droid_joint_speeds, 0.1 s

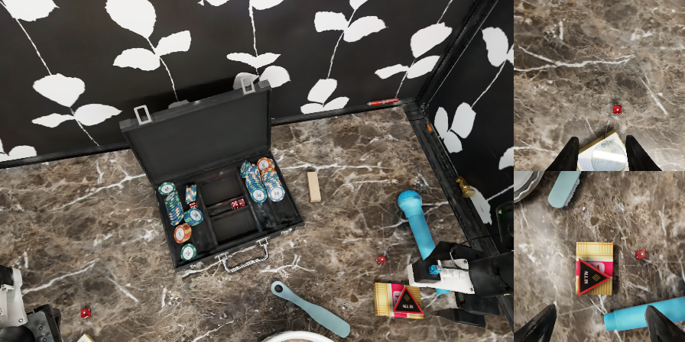R joints -23 93 67 -69 -23 -99, 266 -346 108, 9 39 -92, 96 -27 -2, 86. L joints 5 81 57 -38 -3 -4, 337 340 122, 45 8 -89, 17 -98 0, 45. Camera 211 -9 766, 47 -9 -88, -19 -98 0

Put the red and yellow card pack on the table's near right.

done
